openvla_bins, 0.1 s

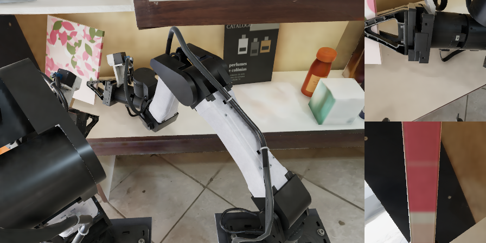R -265 -111 744, -94 -31 14, 24 -31 92, 11. L -239 -13 622, 34 -19 92, 92 26 -29, 52. Camera 550, -1 -69 -72

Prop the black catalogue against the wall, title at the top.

133 123 133 131 126 124 0 128 128 128 128 128 128 148
